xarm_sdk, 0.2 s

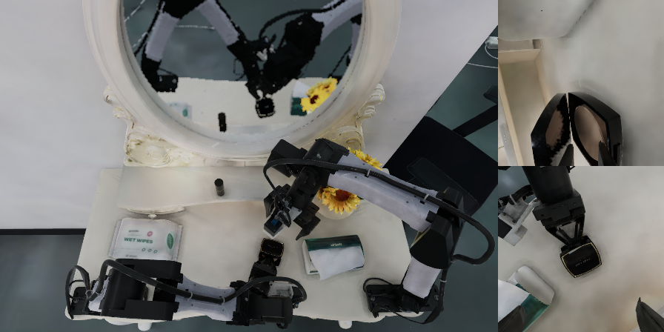R 157 -63 181, -34 28 -90, 66 75 -1, 87. L 102 -34 29, 78 -34 -53, -49 20 -85, 17. Camera -91 37 928, 49 -2 -87, -1 -100 1
right.set_servo_cartesian([157.1, -63.0, 180.7, -179.4, -26.0, 138.6])
right.set_gripper_position(809)
left.set_servo_cartesian([102.1, -33.8, 28.7, -122.1, -0.7, -113.0])
left.set_gripper_position(158)

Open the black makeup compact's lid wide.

right.set_servo_cartesian([161.0, -62.0, 186.2, -180.3, -23.0, 134.9])
right.set_gripper_position(812)
left.set_servo_cartesian([101.8, -41.8, 33.8, -128.6, -1.8, -114.9])
left.set_gripper_position(314)
